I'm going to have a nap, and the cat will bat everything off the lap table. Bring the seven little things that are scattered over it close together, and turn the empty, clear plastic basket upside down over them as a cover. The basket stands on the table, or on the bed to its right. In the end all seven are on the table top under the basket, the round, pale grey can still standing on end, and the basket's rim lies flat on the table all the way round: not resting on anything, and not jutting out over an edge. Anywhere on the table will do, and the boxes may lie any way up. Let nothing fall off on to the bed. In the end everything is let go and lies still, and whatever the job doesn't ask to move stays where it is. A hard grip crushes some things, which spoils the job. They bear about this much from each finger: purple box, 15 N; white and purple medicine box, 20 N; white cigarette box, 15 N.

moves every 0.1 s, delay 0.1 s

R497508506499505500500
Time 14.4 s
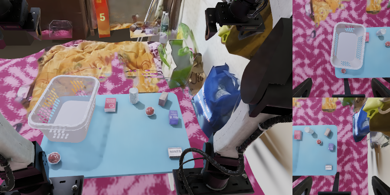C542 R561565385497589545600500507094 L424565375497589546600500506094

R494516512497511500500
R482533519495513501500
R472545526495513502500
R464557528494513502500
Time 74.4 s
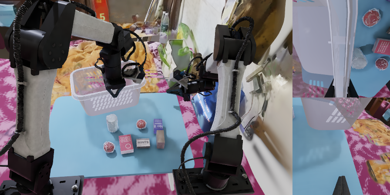C542 R533650424412543520509474596000 L481632395499600508524508403015

L507508508505517502490
L503504507504510502490
L501501505504506502490
L501500505504504502490
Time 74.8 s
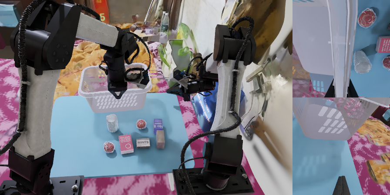C542 R533650424412543520509474596000 L482634396499600509511509401015

L501499505504503502490
L501499504504503502490
L501499503503502501490
L500499502
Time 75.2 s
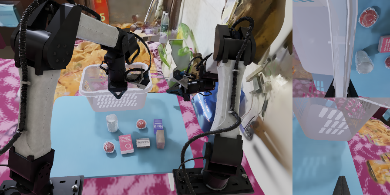C542 R533650424412543520509474596000 L483634397498599511509511401015

L500498502
L500498501
L500497501
L500498500
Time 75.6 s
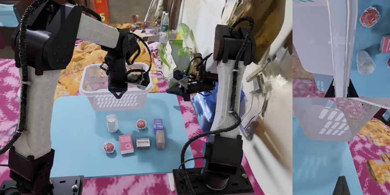C542 R533650424412543520509474596000 L482634397498599512508512401015

L500497500
L500498500
L500498500
L500497500
L500498500
L500498500
L500498500
L500498500
L500498500
L500498500
L500498500
L500498500
hold
L504503503502501501490
L507508506505501502490
L509512506505502503490
L509515504504503503490
L507516503503502502490
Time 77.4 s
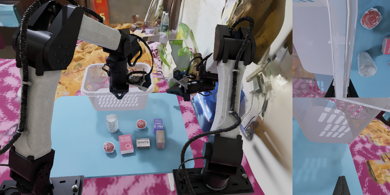C542 R533650424412543520509474596000 L485635397497599515506516401015

L504518502
L502518501500500502490
L502517501
L501517500498500502490
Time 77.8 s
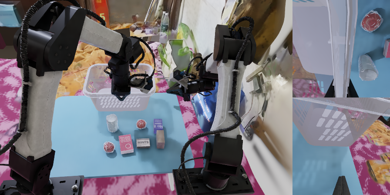C542 R533650424412543520509474596000 L486637397498598517505517402015

L500519498497500503490
L499518498497500503525
L499518498497500503525
L499518498497500503520
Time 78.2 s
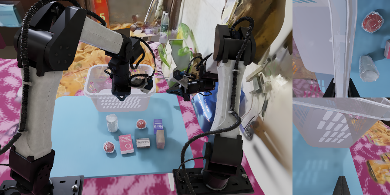C542 R533650424412543520509474596000 L486637398498598518505518402039

L500518496496500502500
L499518495496500502500
L499516495496500502500
L496500490494500503500
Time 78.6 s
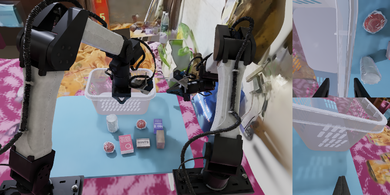C542 R533650424412543520509474596000 L486640398496599517504517402039

L493483485493500504500
L497462490495501502500
L502445495497502499500
L504440505503504490461
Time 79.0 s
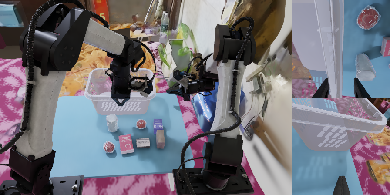C542 R533650424412543520509474596000 L486635397494599513503513401027

L502441509507507482461
L481448509509509475484
L461456510510510469500
L442471511510510466500
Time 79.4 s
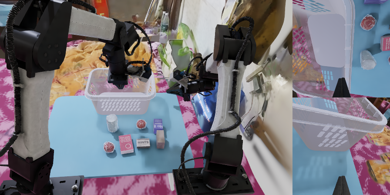C542 R533650424412543520509474596000 L475623399514597519504518402000

L439477515513511463500
L442486517516512461500
L447491517518513460500
L451501520520512458500
